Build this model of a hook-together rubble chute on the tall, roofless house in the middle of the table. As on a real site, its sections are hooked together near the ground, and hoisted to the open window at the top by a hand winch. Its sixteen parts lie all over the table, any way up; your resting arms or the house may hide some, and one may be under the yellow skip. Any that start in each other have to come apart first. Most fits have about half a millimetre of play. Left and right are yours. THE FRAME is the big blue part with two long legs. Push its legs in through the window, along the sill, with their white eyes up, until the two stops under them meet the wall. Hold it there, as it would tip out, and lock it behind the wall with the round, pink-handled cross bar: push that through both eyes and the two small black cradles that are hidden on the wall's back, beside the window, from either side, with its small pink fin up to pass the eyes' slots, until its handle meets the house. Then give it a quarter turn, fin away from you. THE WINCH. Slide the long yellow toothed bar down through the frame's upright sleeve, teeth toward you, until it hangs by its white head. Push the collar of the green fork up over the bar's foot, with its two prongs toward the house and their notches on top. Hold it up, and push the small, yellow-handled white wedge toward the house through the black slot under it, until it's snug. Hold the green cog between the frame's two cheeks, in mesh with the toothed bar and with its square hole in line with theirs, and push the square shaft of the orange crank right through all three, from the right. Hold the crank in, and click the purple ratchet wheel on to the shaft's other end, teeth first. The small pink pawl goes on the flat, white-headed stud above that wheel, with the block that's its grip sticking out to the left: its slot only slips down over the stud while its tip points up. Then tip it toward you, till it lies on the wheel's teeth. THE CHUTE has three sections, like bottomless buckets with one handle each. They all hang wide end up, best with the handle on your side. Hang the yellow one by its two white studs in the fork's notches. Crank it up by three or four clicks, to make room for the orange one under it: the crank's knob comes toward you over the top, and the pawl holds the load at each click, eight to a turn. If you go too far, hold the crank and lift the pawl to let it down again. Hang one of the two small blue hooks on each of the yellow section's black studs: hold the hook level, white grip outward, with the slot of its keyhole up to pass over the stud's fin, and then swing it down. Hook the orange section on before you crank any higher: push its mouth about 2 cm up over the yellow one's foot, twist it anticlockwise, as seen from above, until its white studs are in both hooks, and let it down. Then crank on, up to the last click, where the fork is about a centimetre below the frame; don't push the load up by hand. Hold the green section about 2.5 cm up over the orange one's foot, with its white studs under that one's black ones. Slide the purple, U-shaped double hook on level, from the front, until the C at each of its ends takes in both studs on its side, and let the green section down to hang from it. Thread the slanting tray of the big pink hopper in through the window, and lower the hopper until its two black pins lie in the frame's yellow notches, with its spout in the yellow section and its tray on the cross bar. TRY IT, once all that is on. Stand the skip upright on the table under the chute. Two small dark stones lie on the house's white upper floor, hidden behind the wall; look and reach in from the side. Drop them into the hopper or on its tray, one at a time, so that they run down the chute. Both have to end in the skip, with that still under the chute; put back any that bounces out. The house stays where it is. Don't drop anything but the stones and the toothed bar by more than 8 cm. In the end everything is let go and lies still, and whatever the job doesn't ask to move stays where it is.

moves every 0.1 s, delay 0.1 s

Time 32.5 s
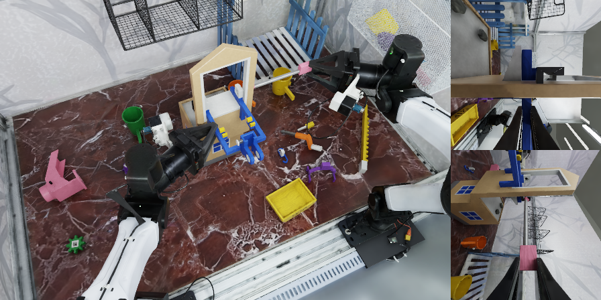C559 R544642386401500517500400500026 L490649350569500573500400500013

hold
R498500500500500501490
R495499500501501501490
R493500499
R492503498
R492503498
R492504498
R493504498498502501490
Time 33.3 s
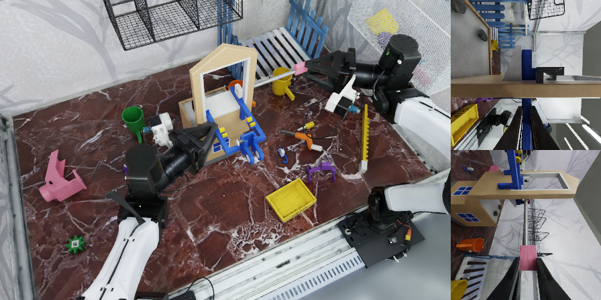C559 R541641385401500515500400498026 L490649350569500573500400500013

R493504498498502501490
R493503496
R493502495
R496502496500501501490
R498502497
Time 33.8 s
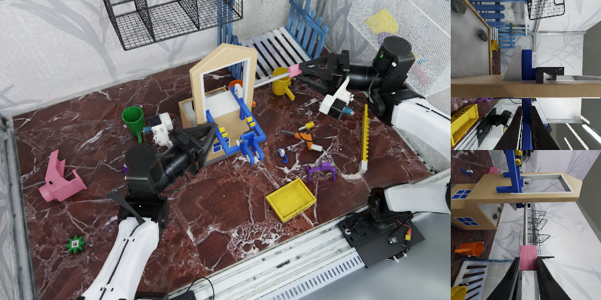C559 R538642384401500515500400499026 L490649350569500573500400500013

R500502498
R500502498
R500502498
R500502498
R500501498
hold
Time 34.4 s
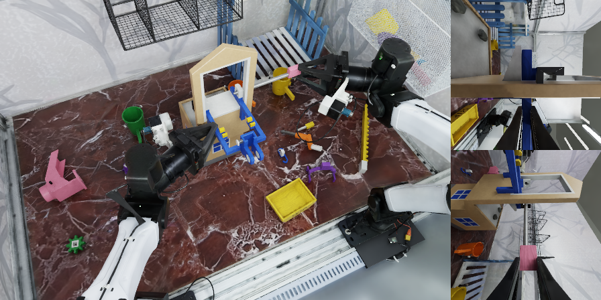C559 R537642383401500515500400499026 L490649350569500573500400500013

R494501498499502500490
R487501498499504500490
R482501496499504500490
R482501497499503500490
R489501500499503500490
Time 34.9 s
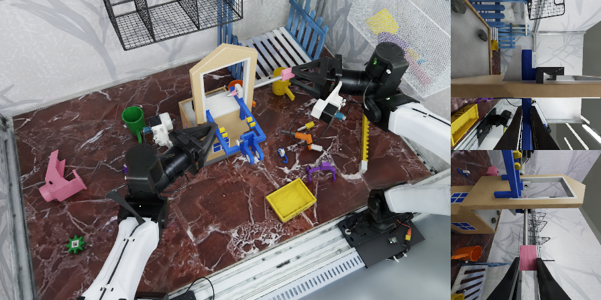C559 R533642381401499516501400499026 L490649350569500573500400500013

R491501500499503500490
R491501500
R490500499
R493500500
R495500500500502499490
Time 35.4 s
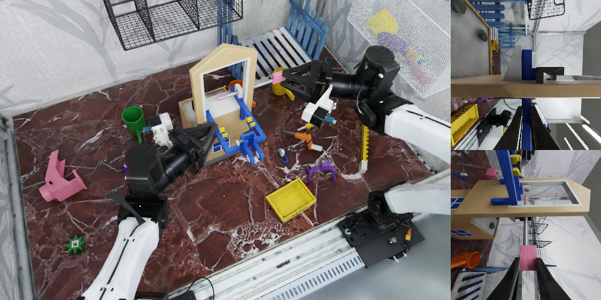C559 R528642379401499516501400499026 L490649350569500573500400500013

R495500499500501499490
R494500498
R494500498500499499490
R496500499
hold
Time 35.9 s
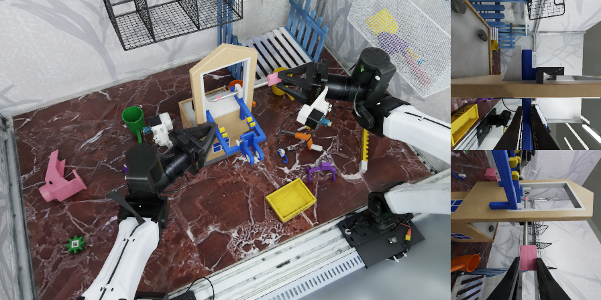C559 R525642377401499517501400499026 L490649350569500573500400500013

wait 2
R496499500501500500490
R494498500502501501490
R491498499
R491499499
R491500499
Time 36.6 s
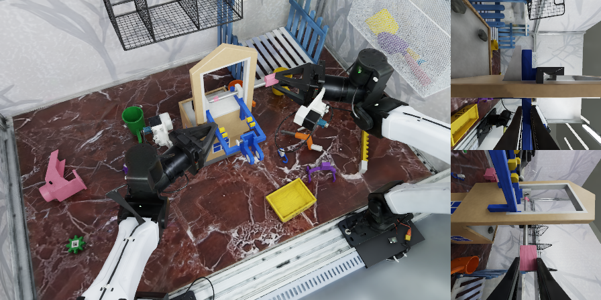C559 R523642377401499517501400499026 L490649350569500573500400500013

R491499499
R493499500
R493499499
R491500497501500500490
R490500496
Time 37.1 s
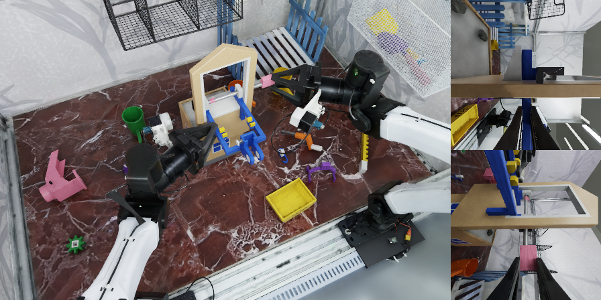C559 R522642376402499517501400499026 L490649350569500573500400500013

R491500496
R494500498
R497500499
R497500499
R497500499
R497500499
R497500499
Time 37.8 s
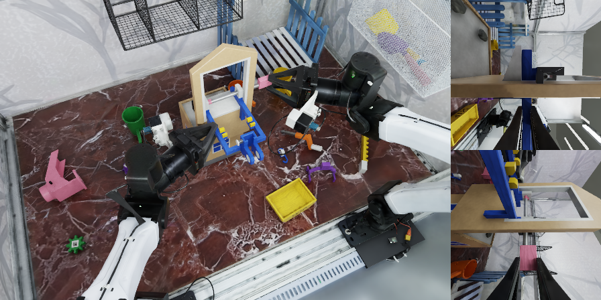C559 R520642375402499519501400498025 L490649350569500573500400500013

hold
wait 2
R498500500
R495500500501501501490
R493500499
R492500498
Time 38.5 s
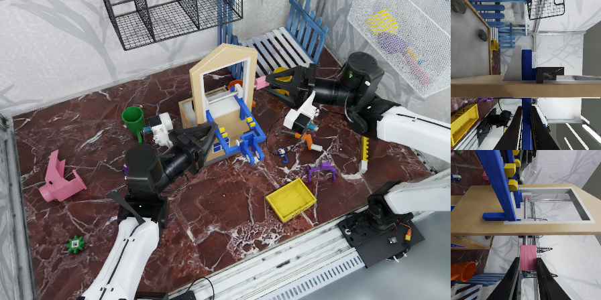C559 R518642375402498518501400498026 L490649350569500573500400500013

R494500499
R494501499500500500490
R494501498
R493501497
R494501497
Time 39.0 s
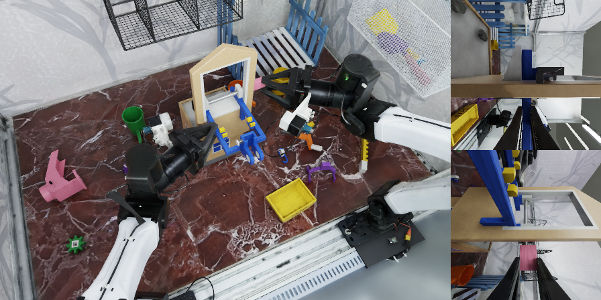C559 R516642374402498518502400497026 L490649350569500573500400500013

R497501498
hold
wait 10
R500508499482499492490
R501515498465498485490
R501514498455499480490
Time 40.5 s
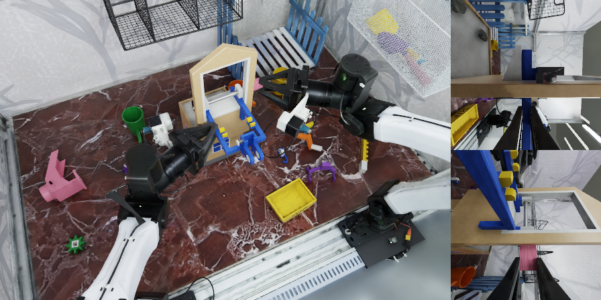C559 R515642373402502518499400502026 L490649350569500573500400500013

R502514497452499479490
R502513495450499479490
R503513494450499480490
R503512493451499481490
R503511492452499482490
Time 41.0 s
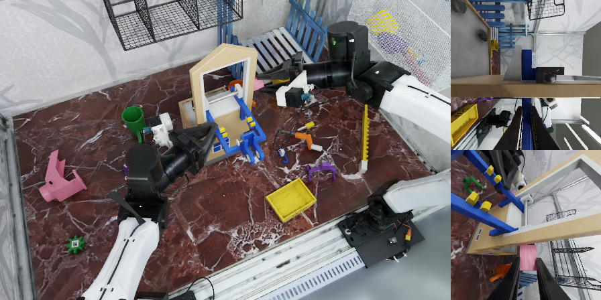C559 R515642374406532510476417550025 L490649350568500573500400500013

R503510492452499482490
R504508491451499482490
R504507491451499482490
R504506491451500483490
R502504497455501484490
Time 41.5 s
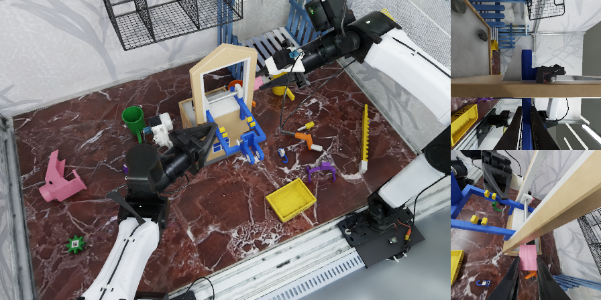C559 R514641375416553488461459582025 L490649350568500573500400500013

R499502502459501486490
R499502502470502491490
R500502501481502496490
R500501501490502500490
R499501501492502501490
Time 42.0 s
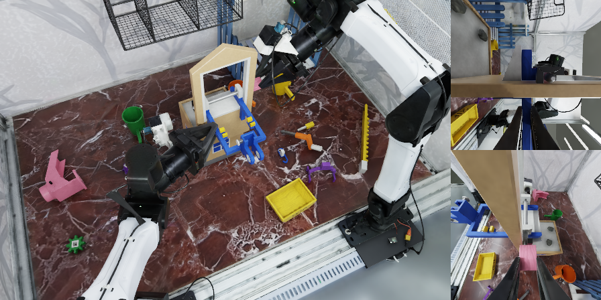C559 R514642376425559469458494590025 L490649350568500573500400500013

R499501501492502501490
R499501502492502501490
R499501502493502501490
R499501501494502501490
R499501501495501501490
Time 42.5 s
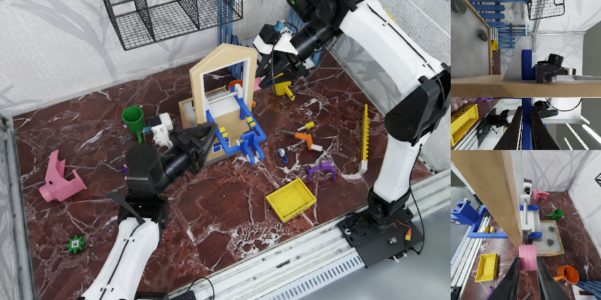C559 R514642376425558468458497591025 L490649350569500573500400500013

R499501501496501501490
R499501501497501501490
hold
hold
hold
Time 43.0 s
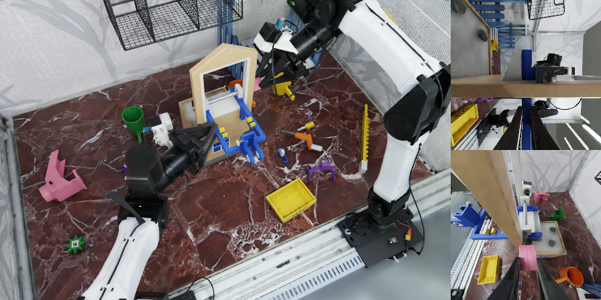C559 R514642376424556466459500591025 L490649350569500573500400500013

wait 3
R500500500 L502501499499500500490
R500500499500500500490 L504502498
R500500499500500500514 L504502498499499500514
R500500499500500500511 L503502498499499500511
R500500499501500500509 L503502498499499500509
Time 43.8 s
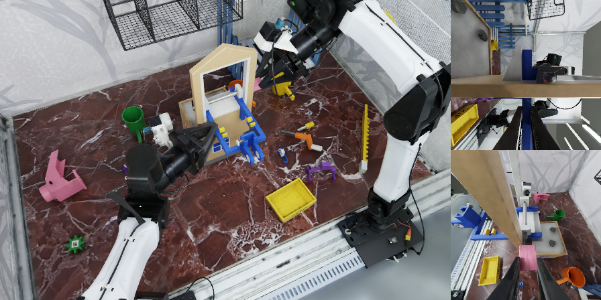C559 R514642376424554465460503592031 L490650350568501573500400501019

R502500499504498500500 L502498498
R502499498505498500500 L502497498
R503499498505498500500 L502497498
R503499498505498500500 L502497498
R503499499504498500500 L502498498
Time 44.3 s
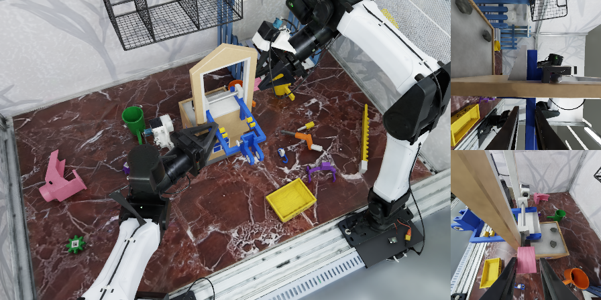C559 R513642376423554465461504592035 L490650350567502574501400502024

R503499499503499499500 L502498498
R503499499 L501498499
R503498499 L501498499
R502498500 L501498499
R501497500 L501498499
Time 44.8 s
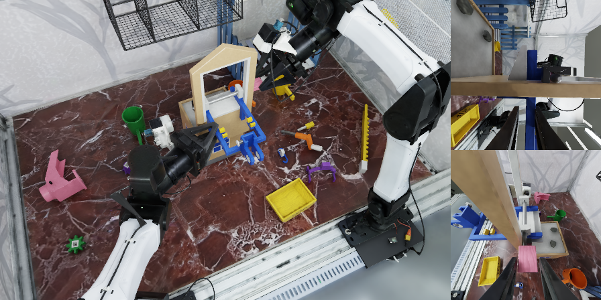C559 R514643376424555465459502591035 L490650350567502574501400502024

R501497500 L501498499
R500497500 L501498499
L501498499
R500498500 L501498499
L501498499
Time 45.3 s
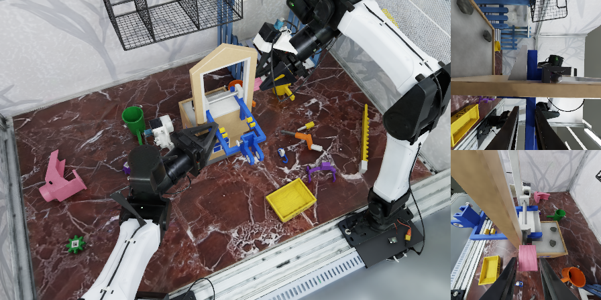C559 R514642376424555465459502591035 L490650350567502574500400502024

L501498499
L501498499
R512508506501501500500 L493500487499503500500
R524516512501501499500 L485502475498504500500
R536527513496511492500 L477500471499503500500
R543534514491521485500 L470498475501499500500
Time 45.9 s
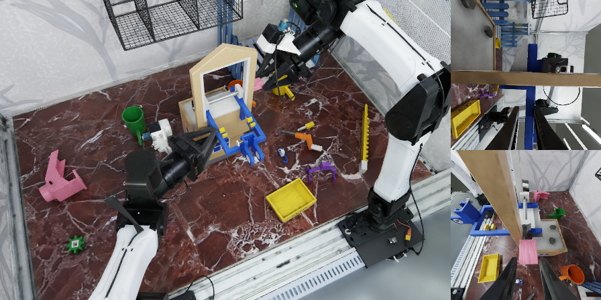C559 R517644377424556467461502592035 L489651345569503572500400504023

R544536506488527481500 L479493487503498500500
R542533505488531481500 L489484494507498501500
R541534504487533481500 L496480499509499501500
R541537504486534481500 L495480502509498501500
R542538505486536481500 L494479503510498501500
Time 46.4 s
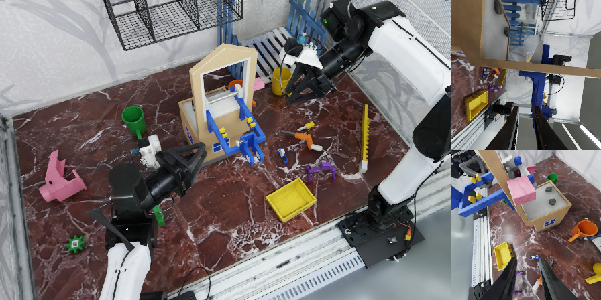C559 R535656376430569481495522597035 L484655340569507572499401511023

R542539504487536481500 L494479503510497501500
R542539503488536481500 L494479503510497501500
R543538502488537482500 L496480503509498501500
R544539501489537482500 L496484503507498501500
R544539500489538482500 L497489503504498501500
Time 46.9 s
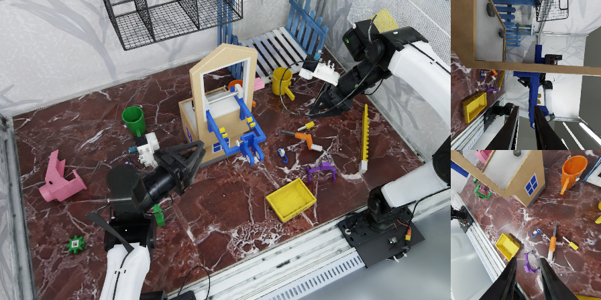C559 R551669374443582496541533585035 L483652340569503573499400506023

R544539499490538482500 L498492502503499501500
R545538498490538483500 L499495501
R546538497491538483500 L500498501
R546538496491538483500
R546537494492538482500
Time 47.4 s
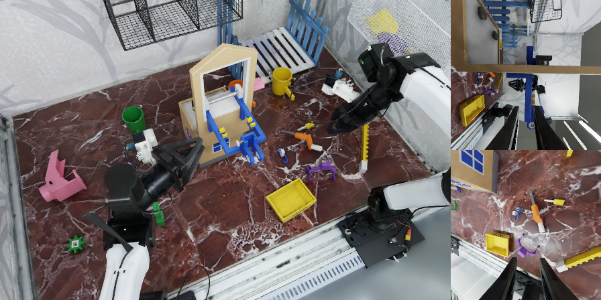C559 R568682370463593505580529553035 L482650340568501573499400502023

R546536494492538482500
R547536492493538482500
R547536491493538482500
R546535489494537483500
R544533488494535483500
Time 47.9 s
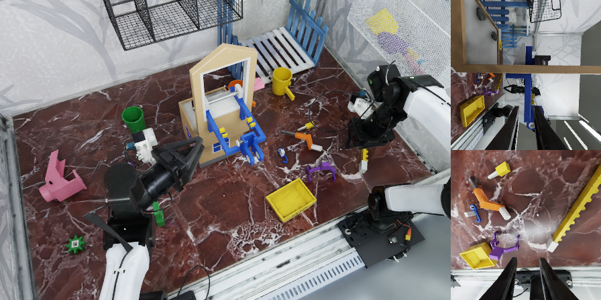C559 R585695365485599505599514509035 L482649340568501573500400501023

R536528488495528486500
R528523488495522489500
R518516493497514493500
R512510497499508495500
R508507500500504496500
